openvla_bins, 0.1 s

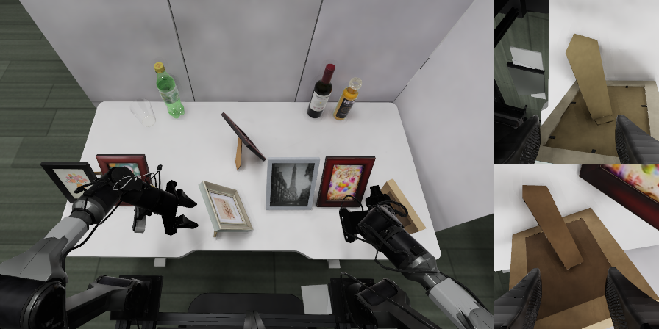R 354 125 696, 47 5 88, -18 -97 16, 46. L -148 135 708, 61 41 68, -16 -77 62, 54. Camera 848, -1 -44 -90

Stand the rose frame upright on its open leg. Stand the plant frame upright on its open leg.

129 126 124 135 126 140 133 127 127 124 137 128 135 144
